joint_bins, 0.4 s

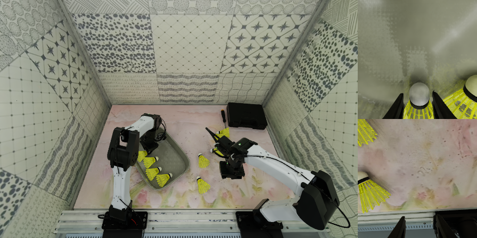R joints 36 79 59 -72 -3 39, 164 -173 110, -10 1 -100, -5 -100 -1, 41. L joints -15 123 92 -72 -10 36, 346 246 29, -19 23 -95, -79 -62 1, 37. Camera -106 62 878, 63 0 -77, 0 -100 0

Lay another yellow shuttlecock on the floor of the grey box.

108 158 156 134 133 71 114 135 111 147 103 128 136 100
